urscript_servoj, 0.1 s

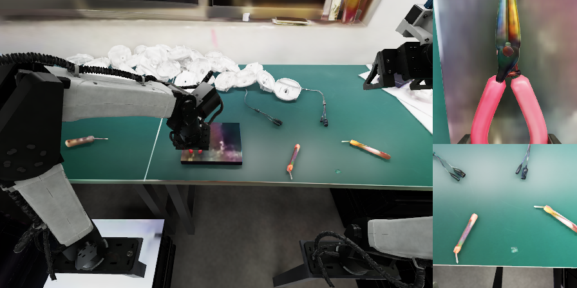R joints -13 76 98 -84 -6 -11, 271 -355 306, 49 -1 -87, -1 -100 0, 94. L joints -42 104 71 -43 -10 -38, 303 82 52, 29 -2 -96, -4 -100 1, 50. Camera -88 3 547, 63 2 -78, 2 -100 -1
servoj([-0.2273, 1.3202, 1.7105, -1.4617, -0.1011, -0.1939]) # right
rq_move(0) # right
servoj([-0.7243, 1.8195, 1.2361, -0.7534, -0.1798, -0.6676]) # left
rq_move(119) # left

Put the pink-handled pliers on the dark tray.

servoj([-0.7108, 1.8315, 1.1980, -0.7270, -0.1696, -0.6649]) # left
rq_move(230) # left
